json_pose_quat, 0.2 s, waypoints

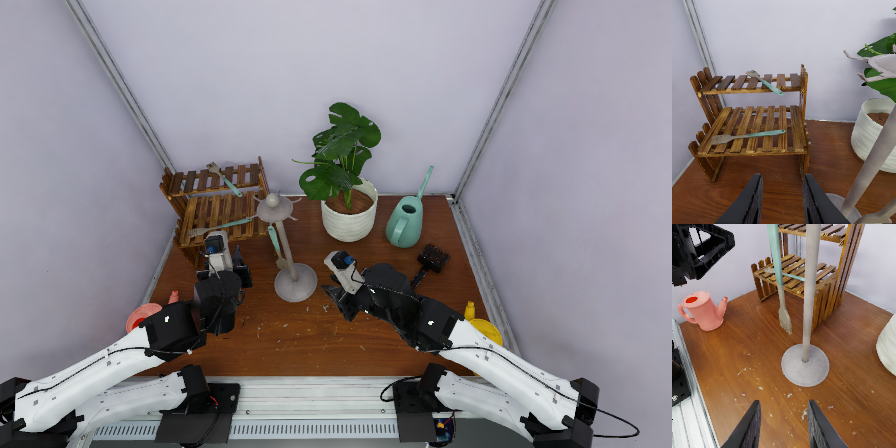R 193 -44 290, 53 74 -42, 79 -60 -7, 34. L 258 190 332, 97 15 -17, 15 -99 -4, 30. Camera -108 -62 892, 62 0 -78, -1 -100 -1
{"right": {"position": [0.193, -0.044, 0.290], "rotation": [0.266, -0.763, -0.357, -0.469], "gripper": 0.034}, "left": {"position": [0.258, 0.190, 0.332], "rotation": [0.062, -0.765, -0.046, -0.639], "gripper": 0.030}}

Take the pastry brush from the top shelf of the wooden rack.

{"right": {"position": [0.194, -0.038, 0.297], "rotation": [0.242, -0.721, -0.375, -0.530]}, "left": {"position": [0.275, 0.215, 0.336], "rotation": [0.080, -0.793, -0.051, -0.602]}}
